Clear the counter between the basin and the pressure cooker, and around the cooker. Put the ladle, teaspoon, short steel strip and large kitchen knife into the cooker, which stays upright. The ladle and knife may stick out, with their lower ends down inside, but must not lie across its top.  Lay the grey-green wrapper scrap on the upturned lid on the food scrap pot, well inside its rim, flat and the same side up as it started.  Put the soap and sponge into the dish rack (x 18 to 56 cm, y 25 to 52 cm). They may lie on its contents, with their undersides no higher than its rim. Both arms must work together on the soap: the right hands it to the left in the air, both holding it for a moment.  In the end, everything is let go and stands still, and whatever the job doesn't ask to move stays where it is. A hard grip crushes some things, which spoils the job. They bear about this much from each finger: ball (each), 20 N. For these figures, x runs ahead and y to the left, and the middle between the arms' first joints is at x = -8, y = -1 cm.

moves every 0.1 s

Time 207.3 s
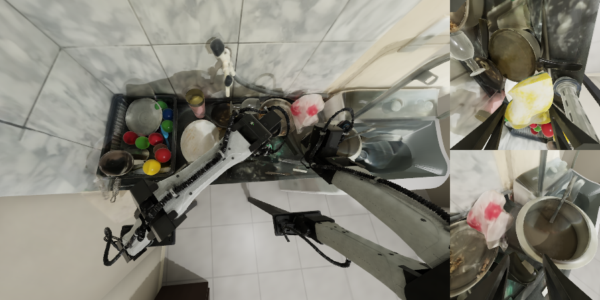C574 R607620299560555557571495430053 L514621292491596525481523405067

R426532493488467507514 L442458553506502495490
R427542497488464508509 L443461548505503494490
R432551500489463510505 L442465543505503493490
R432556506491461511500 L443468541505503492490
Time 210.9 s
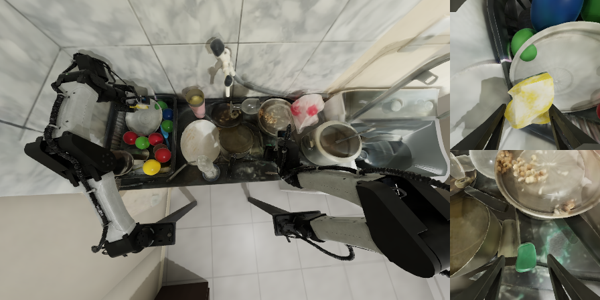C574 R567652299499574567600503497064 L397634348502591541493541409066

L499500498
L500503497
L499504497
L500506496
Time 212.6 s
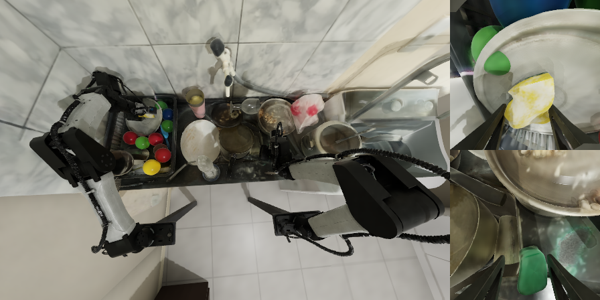C574 R565661301500580560600501498064 L398650345504593536494536407066

R505516491495502498500 L495501509505499502490
R506515491496502498500 L496502507503499502490
R506515491496502498460 L496503505503499502518
R506515491496502498460 L496503505503499502518
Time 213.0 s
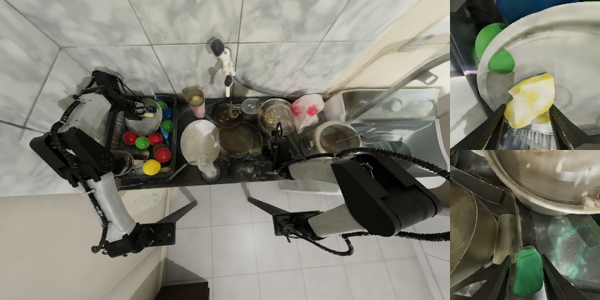C574 R565661301501580560600501498042 L397650346503593538493538408074

R505512492496502498460 L497503504502499502515
R506512492496502498462 L497500503
R506512492496502498462 L497498503
R506512491496502498462 L498499501
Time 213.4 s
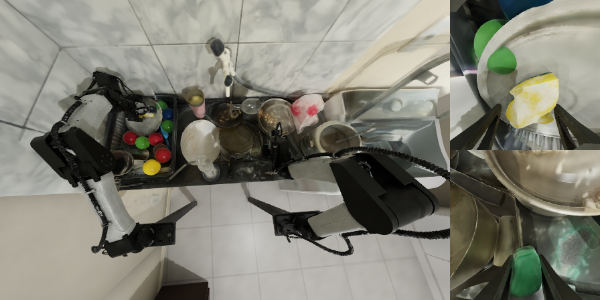C574 R565661302500580561600502497039 L397650347502592539493539408082

R506512490496501498490
R506511490495501497490
R506511489495501497490 L499488500
R506512488495501497490 L500476500
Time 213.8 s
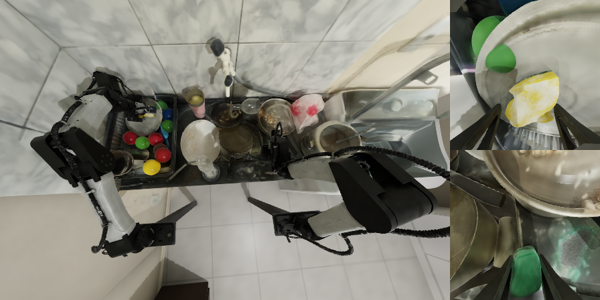C574 R565661302501579561600502496039 L396650347501592540493540408082

R506499489495501497490 L501462500
R506487489495501497490 L503450498499499498500
R504471489493501499490 L511446490497496494500
R501455491493502501490 L519447482494492489500
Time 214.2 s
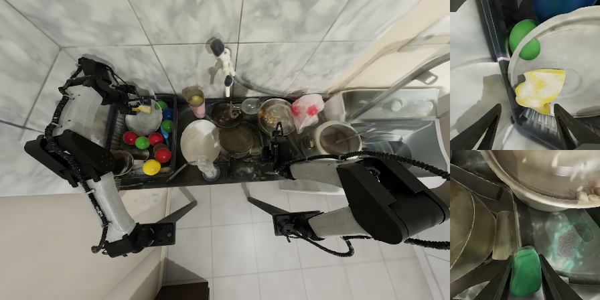C574 R566659298503583556600500496039 L395636349500590543495543410082

R488444498490506509490 L536455469489486480500
R476440503486510516490 L551459462486482472500
R459448498476515526490 L567466456483477465500
R449457488466518533490 L576470453481474460500
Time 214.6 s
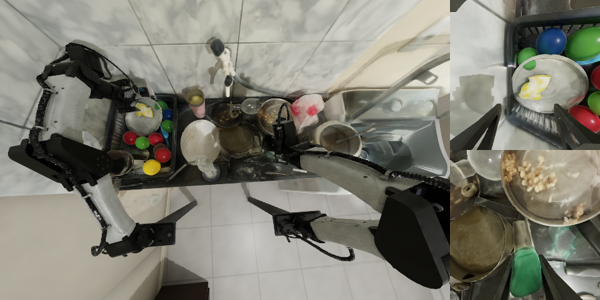C574 R558641304495588547598514484039 L406624342511592537519534408082

R442467478458521537490 L580480450478472457500
R439476473452523539490 L580487450476471455500
R437484468447523539490 L579490453475470455495
R435483467446523540490 L578490456476469455495
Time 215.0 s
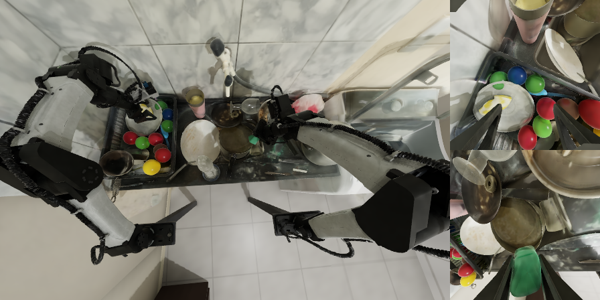C574 R541634305469594516582535455039 L427622327537590524552501415079

R432475471446523540490 L578486462477469456500
R430468475447523540490 L578481468479470456500
R429464479447522540490 L577478473480470456500
R430461481446521540490 L577478473480471456500
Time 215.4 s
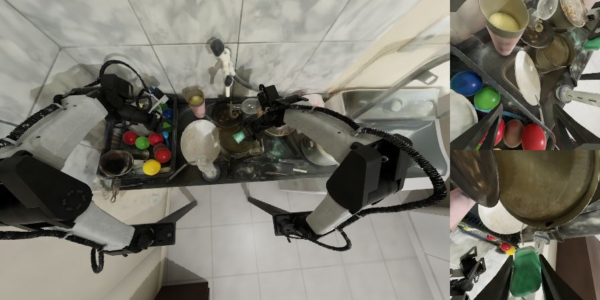C574 R521630303438578488555532423039 L449622313561577520569461439078

R437461484449518537490 L574477475479472456500
R444459488453515534490 L572475478479474457500
R455461492461511528490 L566473482479477458500
R464462498470508525490 L561472484480479460500
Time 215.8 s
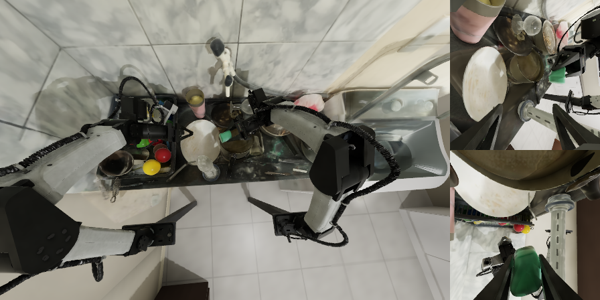C574 R506626300419552473535506407039 L469621302578558524563427472078

R476467501481504519490 L555472486482482463500
R485472501489502515490 L550471488483485465500
R491476500494500512490 L540470493488489470500
R493479499496499510490 L532470496491492475500
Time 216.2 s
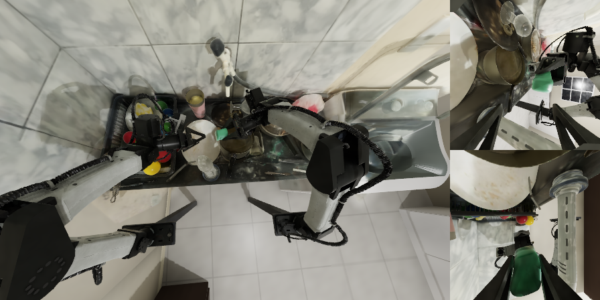C574 R503623301414543471531499405039 L483620296586541530543410499078

R495481498497499509490 L520472500497496482500
R495482498497499509490 L512475501501499488500
R496484498498499508490 L507480501503501492500
R497487499499499506490 L505485498503502495500
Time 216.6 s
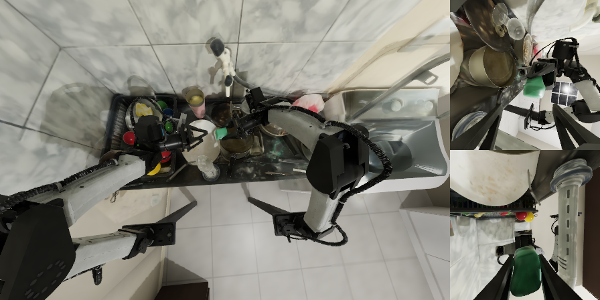C574 R502621301412538470531498405039 L486616297588533533534406504078

R498490499500499504490 L505490496503503496500
R499493500 L505491495503504497500
R500495500 L504493495502504497500
R500497500 L504495496502503498500
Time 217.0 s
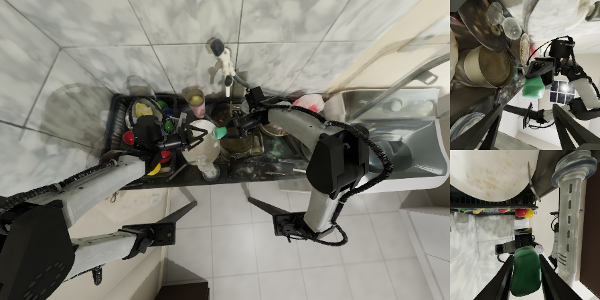C574 R501619301411535469532498405039 L487614297590530533531405501078

L502497497
L501499498
hold
hold
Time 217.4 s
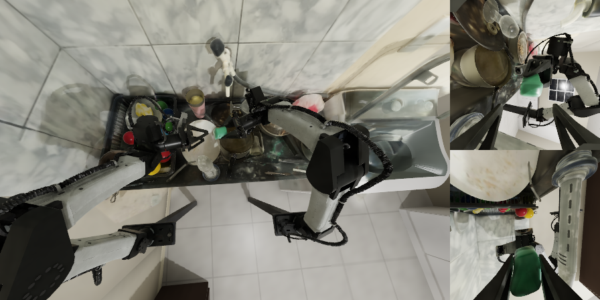C574 R501619301411535470532499405039 L487613296590529532530405500078

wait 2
L511503503
L522505506
L533508509
L536512516499497501500
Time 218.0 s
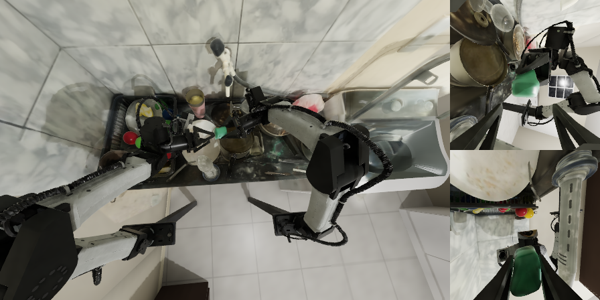C574 R501619301411535470532499405039 L495612294592527527529404497078

L532515523499495502500
L527514526499493502500
L515511524500493502500
L506509521500493502500
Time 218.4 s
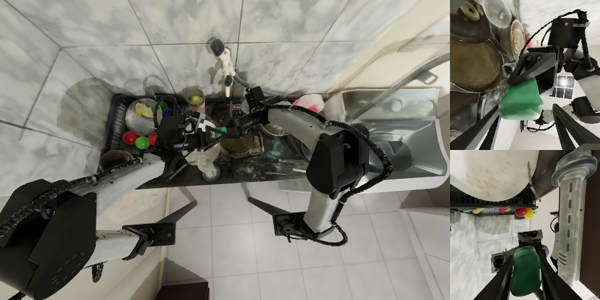C574 R501619301411535469532498405039 L504614296592528527529404498078

L500509519500493502500
L499509518499494502500
L499509517499495502460
L499510516499495502460
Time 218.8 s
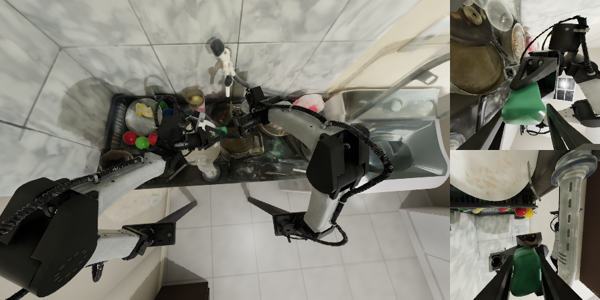C574 R502618301411535470532498405039 L504615298591529529530405499052

L499508512500496501460
R499501498 L500502509500497500460
R498501497 L499502508501497500460
R498500497 L499501507501497501460
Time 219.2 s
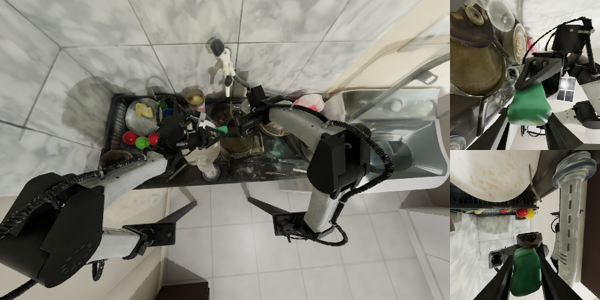C574 R502619301411536471531498405039 L504616298591529529530405499046

R497500496 L498501507
R497500496 L498501507
R497500496 L499501507
R497500496 L499500507
R497500496 L498500506
R497499496 L498500506
R497499496 L498500506
R497499496 L498500506
R497499496 L498500506
R497499496 L498500506
R497499496499499501522 L498500506
R497499496499499501522 L498500506
R497499496500499501519 L498500506
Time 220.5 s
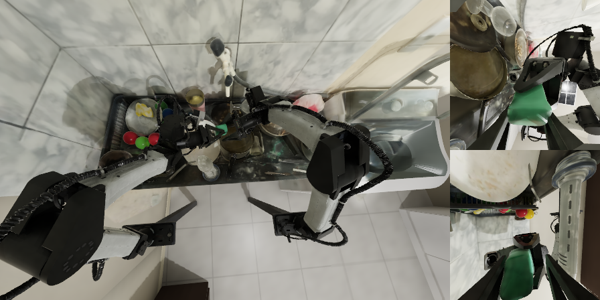C574 R501619301412536470532499405059 L504617300590530532531405500046

hold
hold
hold
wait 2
R512495503 L489496495
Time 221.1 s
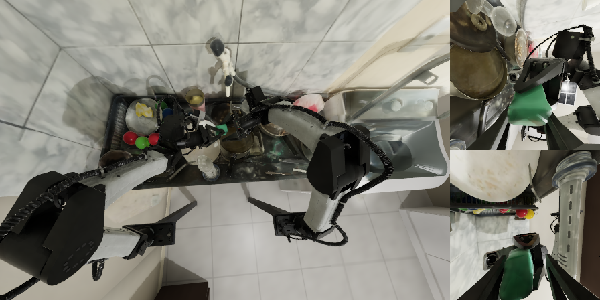C574 R501619301412536470532500405060 L504617300590530532531405500046

R523491507 L478493491
R538487509500499500500 L463490486
R549485512501498500500 L447488485500500502490
R557498506507493497500 L431493490500500508490
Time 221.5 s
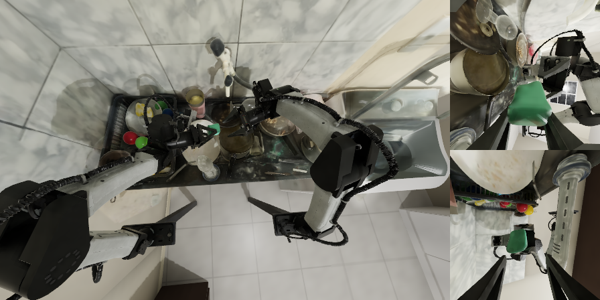C574 R509610304411536471534510407060 L493614301588530536532405499046

R559517495511488493500 L427500491500503513490
R556540478518476489490 L431511491498509519490
R556555467526467485490 L434516495498513522490
R554560462532457485488 L436521498497516525490
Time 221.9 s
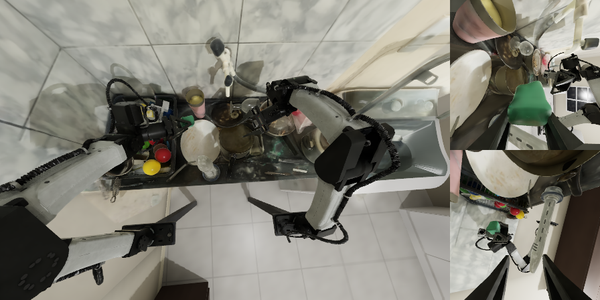C574 R522613300419547466552531420049 L467613309579546541552415495046

R554561459534451485493 L436536497493517526490
R556561457533446485490 L436549494488517528490
R556557458532442485494 L436550493486517529490
R556548462533439486491 L436544495487517530490
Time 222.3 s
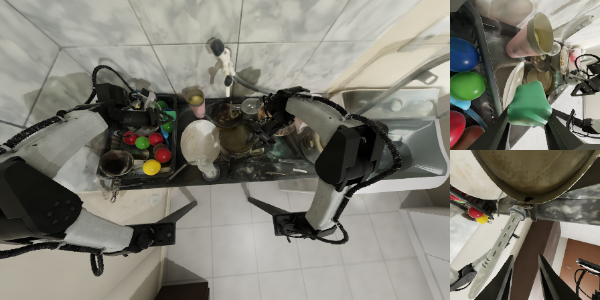C574 R535629288444567451583543465036 L443624320563569534576436490046

R553542466534436488493 L435539497488517530490
R552542472534434488490 L435537497487517529490
R553544478533433488493 L435537497486517529490
R554547484533433487500 L442536493485515526490
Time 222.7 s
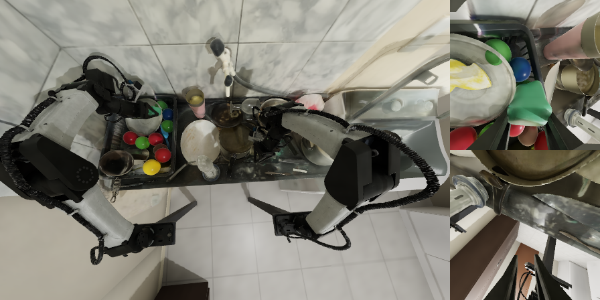C574 R545639274479585451586540532025 L420632331539587529592466480046

R553547489532433486500 L449534489485514523490
R551546495532434486500 L463528483485511517490
R548544501532435486500 L472523481486509512490
R543540508530441486500 L487517476486507506490
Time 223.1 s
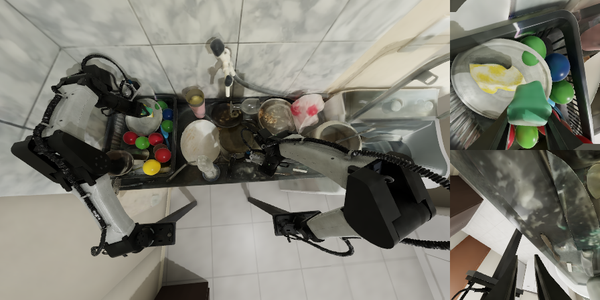C574 R557651262510595471550521584025 L406638335520595524595487473046

R538535514528447486500 L496513475487505501490
R529526521525458488500 L503510474488503497490
R523519523521467489500 L506510475489502496490
R516510525517479491500 L506510477489502495490
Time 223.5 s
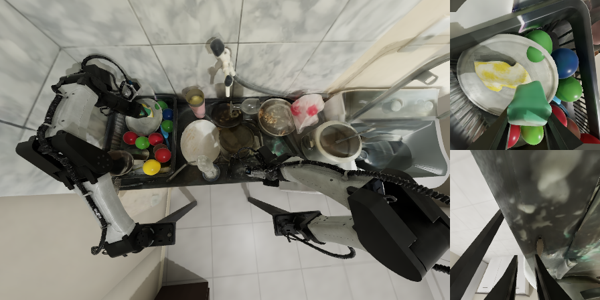C574 R564659260521598494512503599025 L404639334517596521595490471046

R512504524513488492500 L507510477490501495490
R511501521509493492500 L506509479490501495490
R511500516507496492500 L506507482492500495490
R513500512505498492500 L506506486493500496490
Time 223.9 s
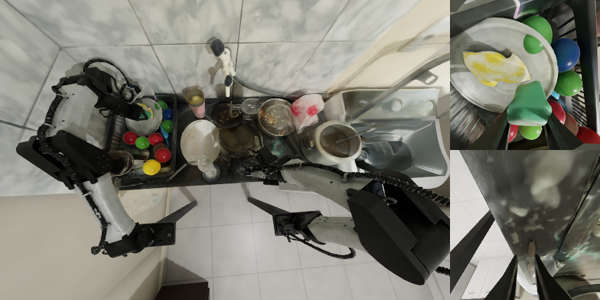C574 R564660263521598502505497600025 L404640330519597515595486472046

R513500511505499492500 L506504491496500496490
R512500509504499493500 L506503495498501497490
R511501507503500494500 L505501499
R509501504502500495500 L503501500
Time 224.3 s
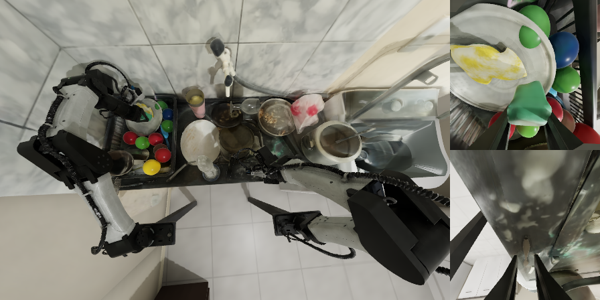C574 R565660265525597506503493600025 L405641328521597513594483472046

R506501501500500496500 L502500500
R504502499
R502503498
R501502498
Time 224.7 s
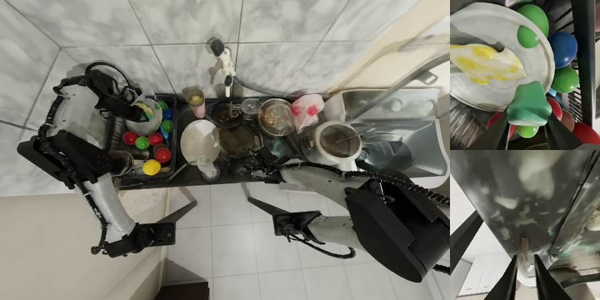C574 R567660265527596507503492600025 L406641328522597512594483472046

hold
hold
hold
R500505501498501499500 L498507500
R500510501496501498500 L497513498
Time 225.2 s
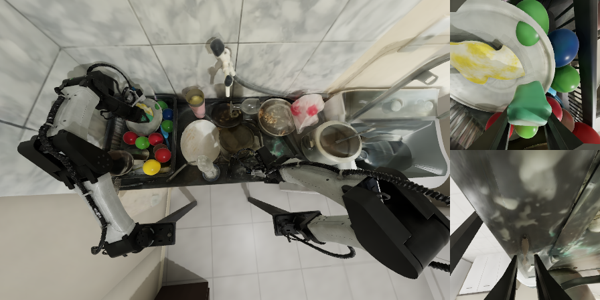C574 R566661265528596505503494600025 L406643327522597510594481472046

R501511500495501498500 L496515499503500501490
R501511500496501498500 L494508506506500502490
R501509500497501499500 L491499512509499502490
R500508500497501499500 L490490518511499503490
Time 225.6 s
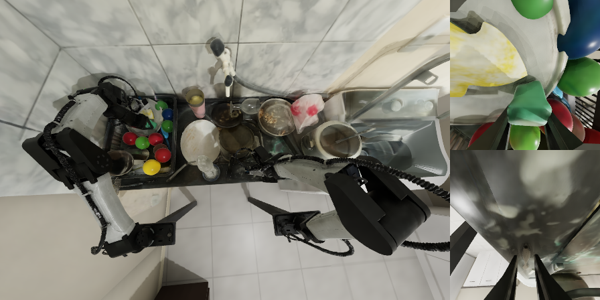C574 R567665265531595501503498600025 L407652323524597506594478473046

R500507500497500499500 L491489516510500503490
R499506501 L493489514509500503490
R500506500498500499500 L494492513508500503490
R500506499 L495494513508500503490
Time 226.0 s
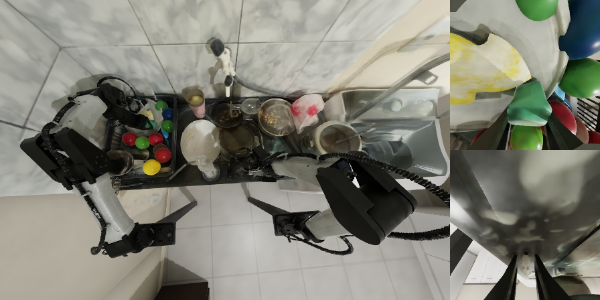C574 R567666265532595499503500600025 L406652323525597507594478473046

R500505500 L495494513508500504490
R500505499 L495494513507500504490
R500505499 L494494513507500504490
R500505499 L493494513507500504490
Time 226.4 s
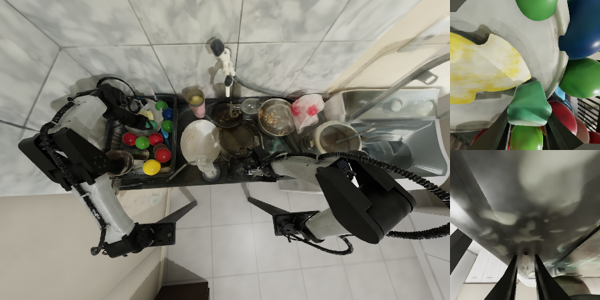C574 R567666265533595498503501600025 L406653323525597508594478472046

R500505499 L494494513507500504490
R500505499 L494494513507500504490
R500505499 L494494513506500504490
R500505499 L494494513506500504490
R500505500 L494494513506500504490
R500505499499501500475 L494494513506500504518
R500505499499501500475 L494494513506500504518
R500505496498501500490 L494494513506500504516
